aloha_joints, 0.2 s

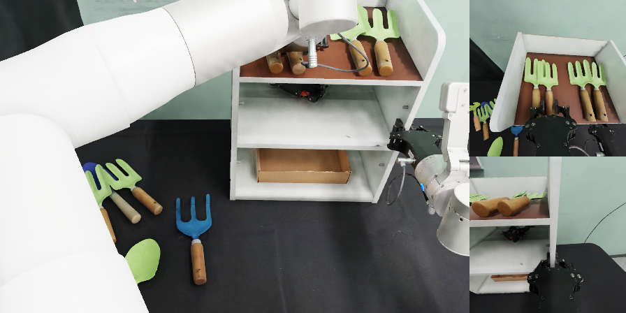R joints 11 13 -27 -111 24 33 -38, 553 -149 216, 98 -5 -21, -5 -100 0, 11. L joints -103 27 89 -89 -142 22 71, 595 65 351, 71 -7 -70, -1 -100 9, 29. Camera 0 197 719, 69 -5 -72, -4 -100 3
[-1.793, 0.471, 1.548, -1.548, -2.474, 0.385, 1.237, 0.41, 0.195, 0.224, -0.469, -1.940, 0.412, 0.574, -0.657, 0.16]

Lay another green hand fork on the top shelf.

[-1.823, 0.560, 1.521, -1.720, -2.464, 0.319, 1.277, 0.41, 0.195, 0.224, -0.469, -1.940, 0.412, 0.574, -0.657, 0.00]
